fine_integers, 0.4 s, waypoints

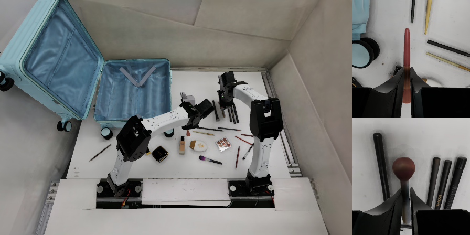R 444 -227 38, 36 4 -93, 10 -100 0, 11. L 297 -14 98, 53 10 -84, 14 -99 -3, 9. Camera -168 40 965, 51 0 -86, -1 -100 0
44389,-22697,3757,-30628,-1496,-5772,1141,29729,-1439,9819,-29494,-1917,-8555,890

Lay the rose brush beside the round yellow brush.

46125,-22184,2831,-30422,-1354,-6615,0,36723,-4200,8228,-29642,-1906,-8994,0
